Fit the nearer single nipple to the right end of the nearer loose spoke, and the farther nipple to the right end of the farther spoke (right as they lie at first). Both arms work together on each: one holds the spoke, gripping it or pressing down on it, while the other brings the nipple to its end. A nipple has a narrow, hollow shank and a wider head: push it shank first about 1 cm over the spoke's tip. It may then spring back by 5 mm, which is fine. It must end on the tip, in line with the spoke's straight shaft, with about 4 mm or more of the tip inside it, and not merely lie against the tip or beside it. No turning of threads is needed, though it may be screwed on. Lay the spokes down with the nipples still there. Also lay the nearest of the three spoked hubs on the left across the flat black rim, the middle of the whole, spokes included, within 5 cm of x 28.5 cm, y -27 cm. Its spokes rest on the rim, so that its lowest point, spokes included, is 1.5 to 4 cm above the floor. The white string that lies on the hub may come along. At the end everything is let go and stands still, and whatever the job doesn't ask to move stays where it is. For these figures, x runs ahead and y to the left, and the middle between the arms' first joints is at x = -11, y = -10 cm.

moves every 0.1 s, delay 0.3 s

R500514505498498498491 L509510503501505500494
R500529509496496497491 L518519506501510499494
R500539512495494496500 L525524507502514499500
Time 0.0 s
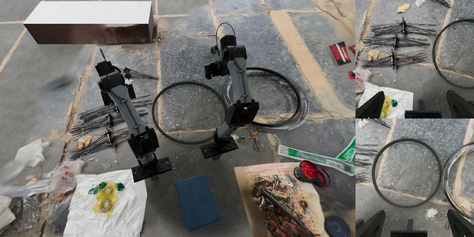C557 R552676432484588545595502531092 L435677392483588544594501534093

R500528509496494496500 L520512504504512499500
R500528509496494496491 L522511504505513499494
R500530512497493495491 L525513507506515499494
R500538513496492495500 L531520508505517498500
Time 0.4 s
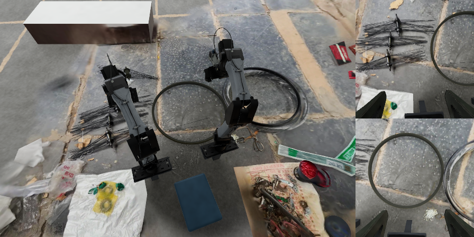C557 R552685435484590540594501534084 L439685394488589543597501526087

R500529509496493496500 L524513506504513497500
R499529508496493496491 L524513505504513497493
R499530511497492495491 L525514508505514498493
R499539513495492495500 L530519508505517497500
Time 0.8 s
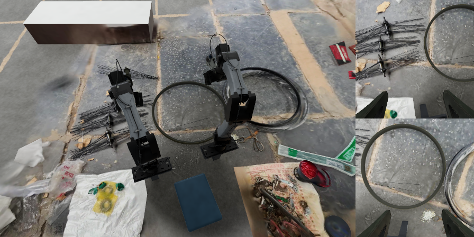C557 R552696438486593535592500539076 L445692395495588547599499512082

R498530508496493496500 L523512505504513497500
R498530508496493496491 L524513505504513497493
R497530511497492495491 L526514507506515498493
R497539513495491495500 L531519507505517497500
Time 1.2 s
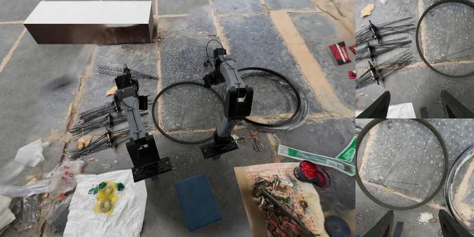C557 R552707442488595529590498544067 L452700397503588548600497499076

R497531507495492496500 L523513504504513497500
R498530507496492496491 L523512505504513497494
R497531511497492496491 L526514507505515497494
R497540513495491495495 L531520507505518497500
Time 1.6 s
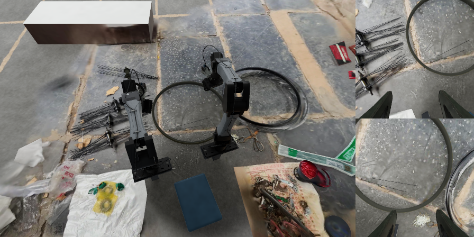C557 R552718446490597524587497549059 L459707399511587549599496485069

R497532506495493496500 L524514504503513497500
R498531506495492495491 L524514504503513497493
R497531511496492495491 L525517508504515496493
R497539514495491495500 L530525507502517496500
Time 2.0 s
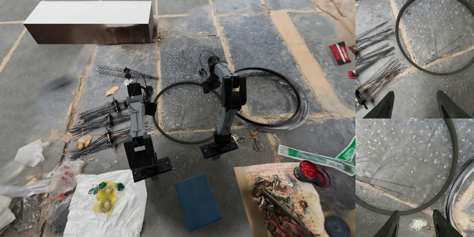C557 R552729449492598519584496554050 L465714401518585549596496471064

R497529510496493496500 L524519503501514496500
R497525513498492496491 L524517503501514496494
R497526517499491496491 L526517507503515496494
R496535520497491496500 L531524507503517496500
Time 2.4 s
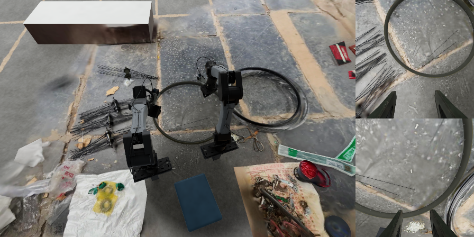C557 R552741451496599511581497559041 L472721403526584548591496459058

R496524518499492497500 L524518502501513496500
R495522519500493497493 L524518502501514496493
R494523521501492497493 L527519506503516496493
R494530522500492497500 L531525506502518496500
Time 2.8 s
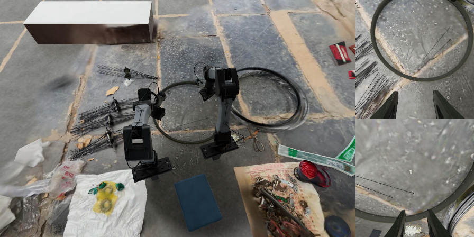C557 R552753452499600504577499564033 L478728405534582546584495447053

R493534513499493498500 L533528503501519496493
R492533509501494500500 L534528505502520496493
R491528507502495500500 L532525504502519496500
R490529498500496501500 L533526503502519495494
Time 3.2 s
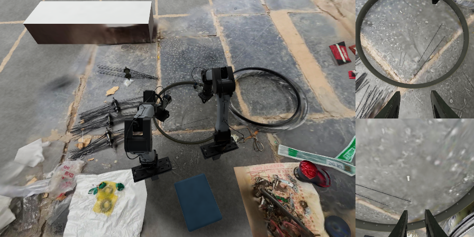C557 R552764455501600500573499568027 L485736408541581542576495435045

R490534488498497502500 L534526503503520495494
R490534485497498502500 L532525502502519495500
R492523488497498502500 L532525503502520495493
R492512493498499502500 L533523507503520495493
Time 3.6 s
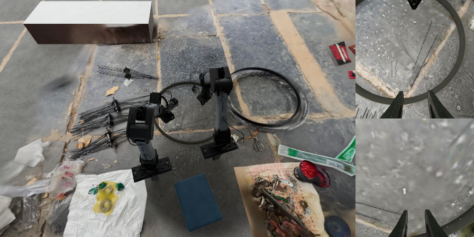C557 R550773458501600504571496570027 L494746411549579535562496422036

R493504498 L533518511504519495500
R493503499 L534516515506519494494
R493503499 L535517517507519494494
R493503499 L533518515506518494500
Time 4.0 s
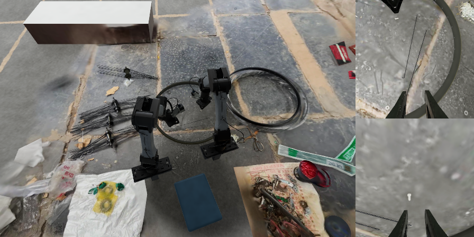C557 R550779455501600502570498571027 L503758409556580523547493412028

R493503499 L531520513506515495500
R493503499 L528519513506512496500
R493503499 L525517511504509496500
R494503499 L520510509503507496500
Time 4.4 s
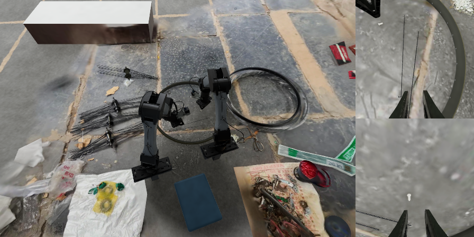C557 R550779455501600502570498571027 L511768412561578516531495405023

R496503499 L516507509503504497500
R498502499 L515506509504503497500
L514507509503502497500
L512507507502501498500
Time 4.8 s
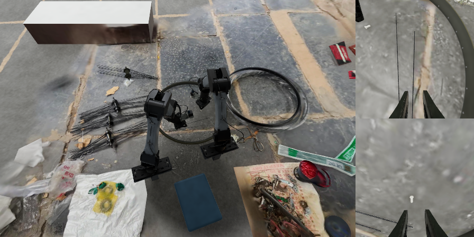C557 R548780455500600502570499572027 L516775413562578512523497403023

L510505509
L510504509
L510505509
L510505509
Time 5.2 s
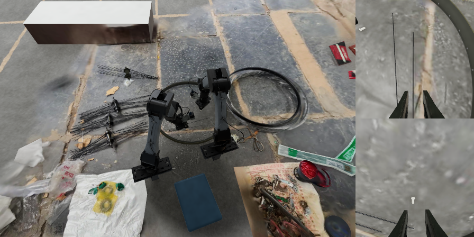C557 R548780454499600501570499572027 L519779413562577512521499402023

L509503509
L507500509
L507498509
L507497509
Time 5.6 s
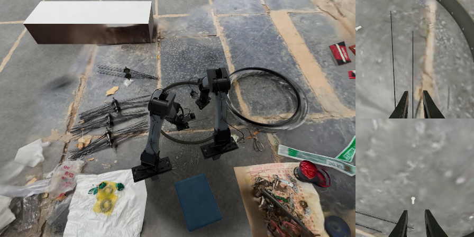C557 R548780454499600501570499572027 L520782413562577513521499402023

L506497509
L506497508
L506497509
L506497509
L506497509
L506497508
L506497508
L505497506
L505498505
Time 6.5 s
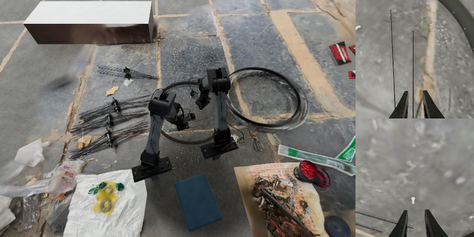C557 R548780454499600501570499572027 L520782414562577513521500402023

L505498505
L505498505
L505498504
L505498504
L504498503
L503498502
L503498502
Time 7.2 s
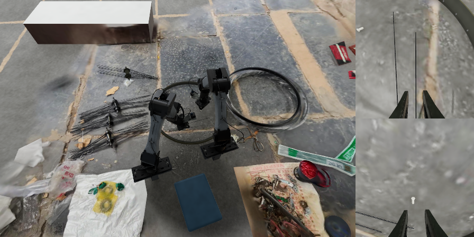C557 R548780454499600501570499572027 L521782415562577514521500402023

L503498502
L503498502
L503498502
L503498502
L503498502
L503498502
L503499501
L502499500
L502499499
L502499499
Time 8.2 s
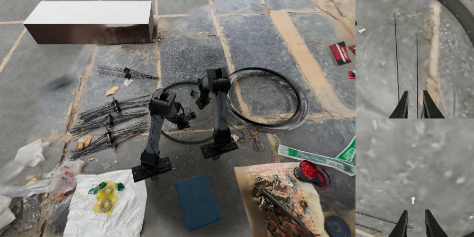C557 R548780454499600501570499572027 L521782416563577514521500402023

L502499499
L502499499
L502499499
hold
R500505500 L502504499
R499509499 L502508499
R499512497 L501510498
R500510495 L500507498
R500509496 L500505499
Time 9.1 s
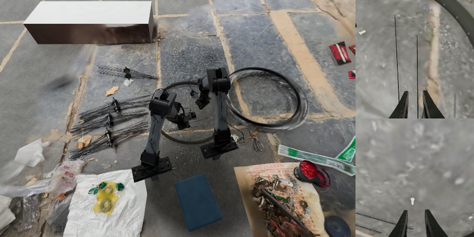C557 R548781455499600502570499572027 L522782416564576514521501402023

R499509498 L501505500
R499510497 L501507499
R499511496 L501508498
R500509496 L501507499
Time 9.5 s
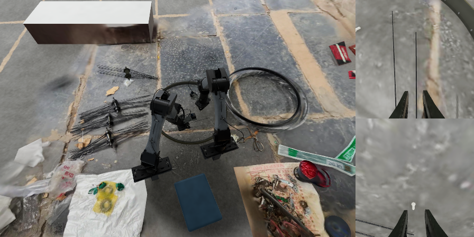C557 R547783455499600502570499572027 L522784415564576514521500402023

R500506497 L500504500
R500504497
R500503498
R500503498
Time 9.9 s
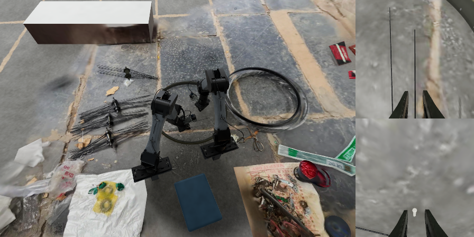C557 R547786454499600502570499572027 L523787415564576513521500402023

R500503498
R501503498
R500502498
R501502498
R501502498
R500502498
R500502499
R500502499
R501502499
R501502499
R500503498499502500500
R500505497499503500500
R500504497499503500500
R501504497
R501503497
R500503498
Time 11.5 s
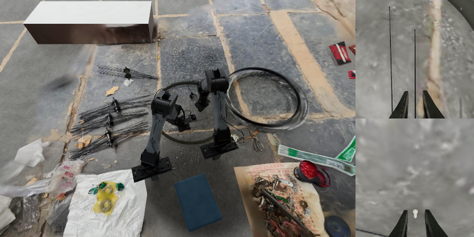C557 R547787454499600502571499571027 L523787415564576514521500402023

R500503498
R500502498
R500502498
R500502498
R500502498
R500502498
R500502498
R500502498
R500502498
R500502498499500500494 L500500500500500501494
R500502498499500500494 L500500500500500501494
R501502499500500500488 L500500500500500501489
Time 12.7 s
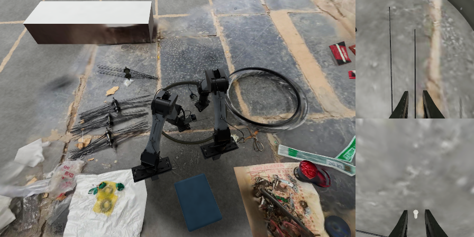C557 R547787454499600502572499570027 L523787415564576514521500402023

R502502500500500500488 L500500500500500501490
R502502500500500499491 L500500499500500501493
R503501500500500499494 L500500499500500500495
R503501500500500499495
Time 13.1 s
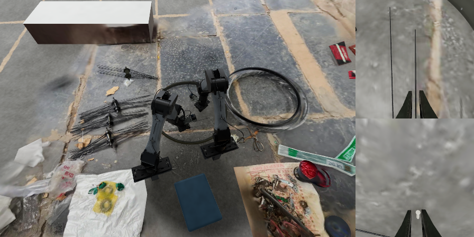C557 R546787453499600501571500570014 L523787415564576514521500402010

R503501500500500499495
R503501500500500499495
R503501500500500499495
R503483500500501499504 L500489501500500500504
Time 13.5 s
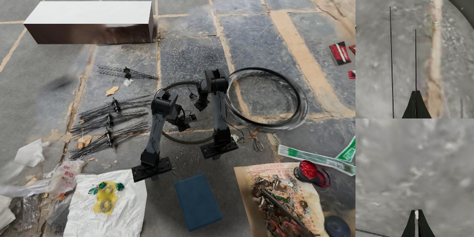C557 R546787453499600501571500570006 L523787415564576514521500402003

R503466499 L501478502
R504458498501509500500 L502468505
R503451506506516501500 L504458510
R503456509508523501500 L505463513505500499500
R505465505507526501500 L505473513506500499500
R507474499505528501500 L503491508504500499500
R508478497504529501500 L501503504
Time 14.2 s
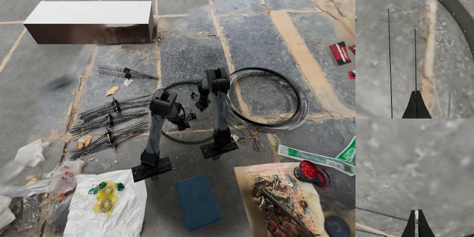C557 R547780449501600497577502564007 L522782414562577511521496402003

R508478499505530501500 L501511502
R509477501505530501500 L499520497
R509477502506530500500 L498518494
R509478502506530500500 L498509494
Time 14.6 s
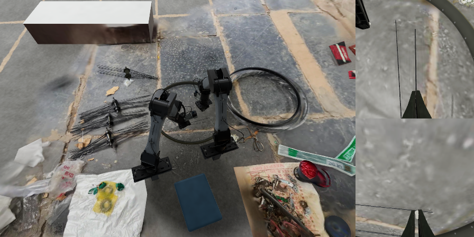C557 R548777445501600497591501542007 L523779417564576514521501402003

R509479501506531501500 L499502497
R509480502506531501500 L499501498
R509480503507531501500 L499501498
R508480504507530501500 L499501498
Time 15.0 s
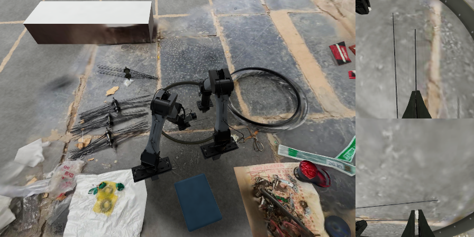C557 R550775440501600495599499516007 L523784416563576514521500402003

R508480503507530501500 L499501498
R508481504507531501500 L499501497
R508481503507531501500 L499501498
R508482503507531500500 L499501498
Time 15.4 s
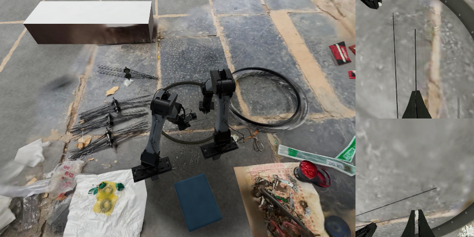C557 R552774436502600495599498487007 L523784416564576514521500402003

R508482502507530500500 L499501497
R508483502507530500500 L499501497
R509484502507530500500 L499501497
R509484503507531500500 L499501497
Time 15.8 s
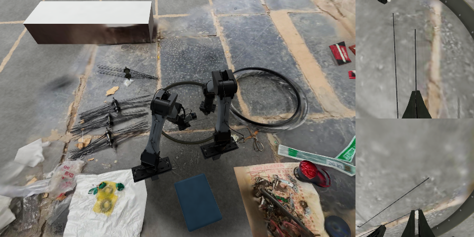C557 R554773433502600495592496460007 L523784416564576514521500402003

R510484502507531500500 L499501497
R510484502507531500500 L499501497
R510485502507530500500 L499501497
R509485502507530500500 L499501497
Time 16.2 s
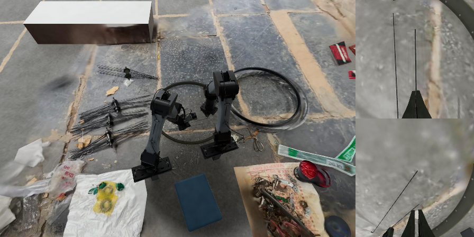C557 R555772429502600495577495436007 L523784416564576514521501402003

R509486502506530500500
R509487502506530499500
R507491501506530500500
R505495500506530500500
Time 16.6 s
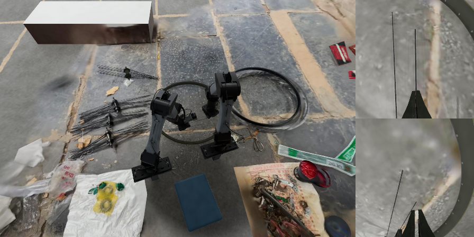C557 R557772425502600495556495417007 L523784416563576514521500402003

R502498502506523500500
R500498506506515500500
R499498508505508501500
R498499507504505501500
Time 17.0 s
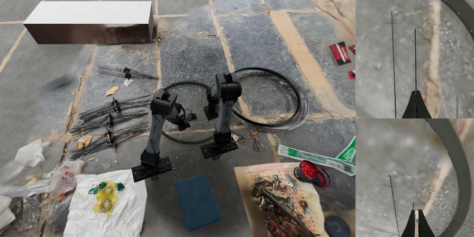C557 R558773422502600495531495405007 L523784415563576514521500402003

R497502504503503501500
R496504502
R495505501
R496502502
